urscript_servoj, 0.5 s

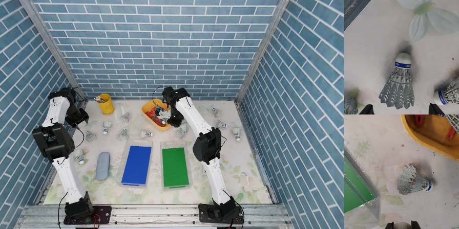R joints 29 134 141 -92 5 -41, 411 -100 155, 11 -2 -99, 93 -35 11, 18. L joints 17 131 125 -80 -1 -32, 439 447 112, 8 5 -100, 75 -66 3, 50. Camera -121 -67 881, 64 -1 -77, 0 -100 1
servoj([0.5014, 2.3334, 2.4570, -1.6059, 0.0817, -0.7228]) # right
rq_move(205) # right
servoj([0.3035, 2.2881, 2.1891, -1.3906, -0.0205, -0.5561]) # left
rq_move(115) # left

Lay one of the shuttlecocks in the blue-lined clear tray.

servoj([0.8478, 2.3276, 2.5007, -1.4839, 0.2361, 0.5590]) # right
rq_move(209) # right
servoj([0.3071, 2.2904, 2.1920, -1.4018, -0.0388, -0.5633]) # left
rq_move(119) # left
